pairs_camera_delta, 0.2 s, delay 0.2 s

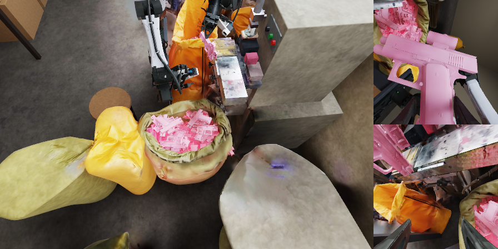R 14 -234 986, 71 -21 67, 22 97 7, 64. L 89 -413 962, -26 96 3, 14 7 -99, 46. Camera 811, 0 -45 -89

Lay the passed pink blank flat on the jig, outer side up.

R: position x=-49 y=+60 z=+19 rotation rx=-4.2 ry=-8.4 rz=+11.6 grip=-1 | L: position x=+15 y=-19 z=+8 rotation rx=+1.8 ry=+17.8 rz=-1.9 grip=-28
